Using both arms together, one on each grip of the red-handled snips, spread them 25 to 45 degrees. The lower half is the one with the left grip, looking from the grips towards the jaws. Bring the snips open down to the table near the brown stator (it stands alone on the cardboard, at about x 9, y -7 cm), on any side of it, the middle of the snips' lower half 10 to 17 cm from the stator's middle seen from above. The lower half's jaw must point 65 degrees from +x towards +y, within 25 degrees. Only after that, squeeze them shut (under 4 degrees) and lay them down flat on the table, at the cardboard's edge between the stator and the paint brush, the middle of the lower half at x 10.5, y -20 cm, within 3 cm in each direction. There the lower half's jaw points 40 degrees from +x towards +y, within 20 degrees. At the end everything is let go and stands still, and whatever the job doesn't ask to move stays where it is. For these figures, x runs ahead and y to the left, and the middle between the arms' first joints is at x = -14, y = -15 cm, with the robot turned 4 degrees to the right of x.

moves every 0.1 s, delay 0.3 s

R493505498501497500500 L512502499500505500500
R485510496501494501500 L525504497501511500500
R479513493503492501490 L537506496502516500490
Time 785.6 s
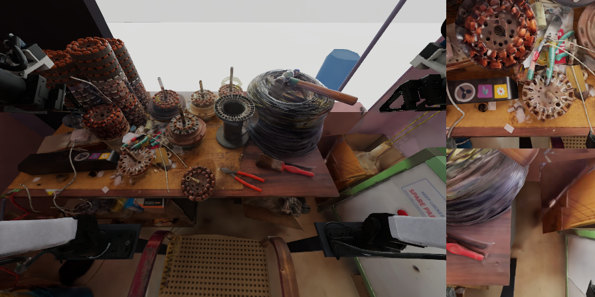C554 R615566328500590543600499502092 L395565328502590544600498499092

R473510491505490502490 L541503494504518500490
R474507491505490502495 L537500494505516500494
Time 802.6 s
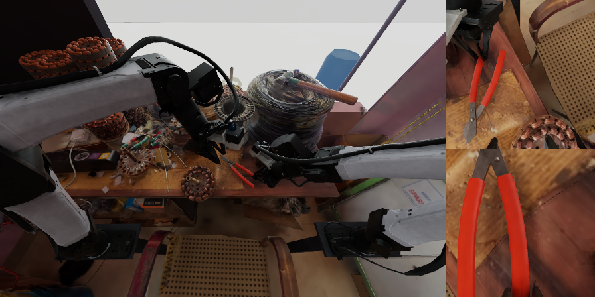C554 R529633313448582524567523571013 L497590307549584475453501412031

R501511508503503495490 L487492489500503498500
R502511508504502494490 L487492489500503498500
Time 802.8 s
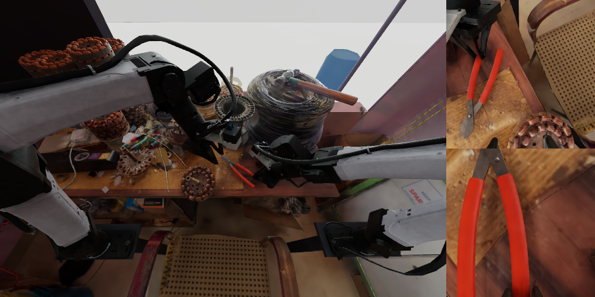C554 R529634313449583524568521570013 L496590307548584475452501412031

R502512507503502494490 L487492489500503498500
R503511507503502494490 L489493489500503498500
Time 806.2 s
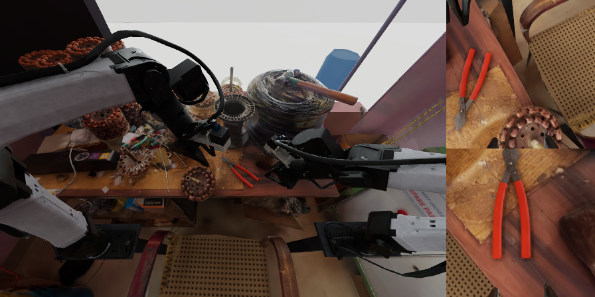C554 R538617308450580533569514571030 L491587304549583473450502413031

R498494501
R499496501
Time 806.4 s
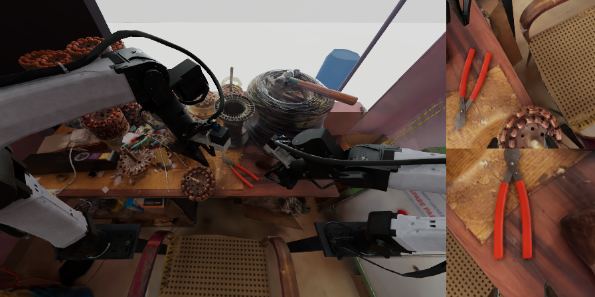C554 R537616308450580533569514571030 L491587304549583473450502413031

R499498501
R499498501
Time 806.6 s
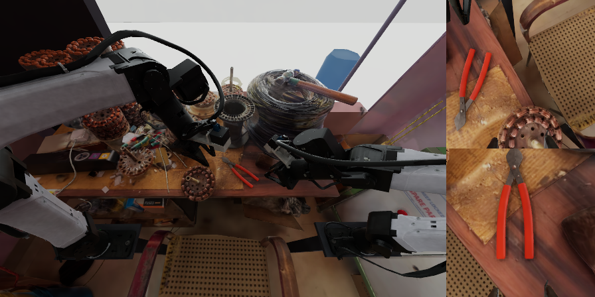C554 R537615308449579533569515571030 L491587304549583473450502413031

R499498501
R499498501
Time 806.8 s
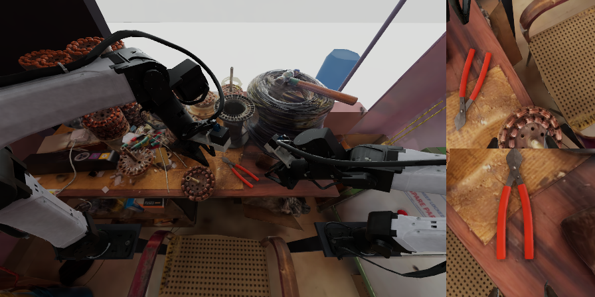C554 R537615308449579533569515571030 L491587304549583473450502413031

hold
hold
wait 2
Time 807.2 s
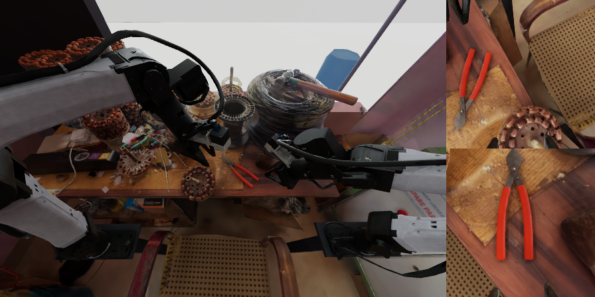C554 R537615308449579534569515571030 L491587304549583473450502413031

hold
hold
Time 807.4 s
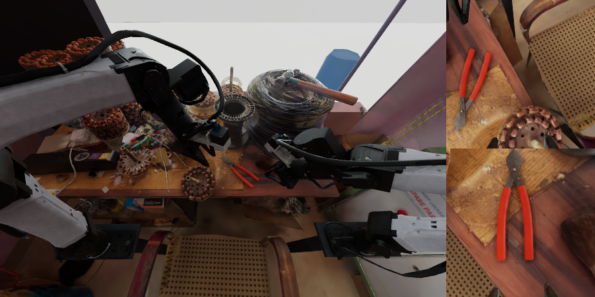C554 R537615308449579534569515571030 L491587304549583473450502413031

hold
hold
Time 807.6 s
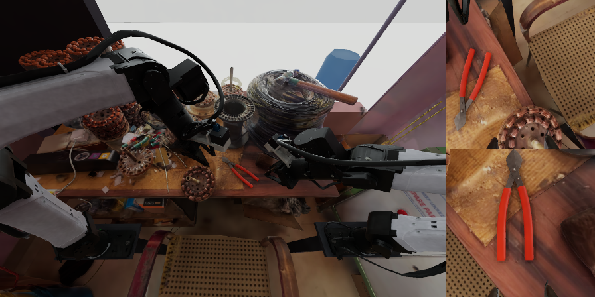C554 R537615308449579534569515571030 L491587304549583473450502413031

hold
hold
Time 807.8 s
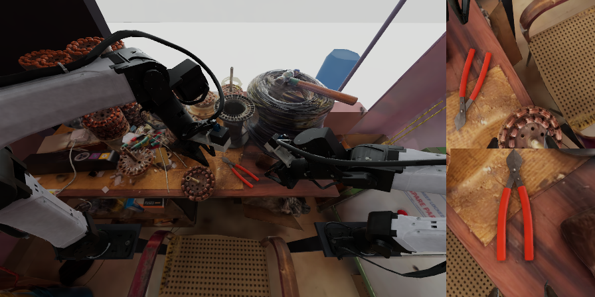C554 R537615308449579534569515571030 L491587304549583473450502413031

hold
hold
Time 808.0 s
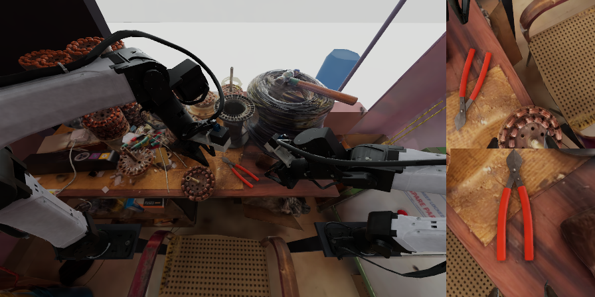C554 R537615308449579534569515571030 L491587304549583473450502413031

hold
hold
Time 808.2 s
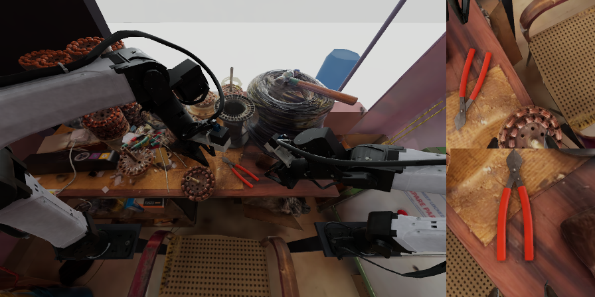C554 R537615308449579534569515571030 L491587304549583473450502413031

done
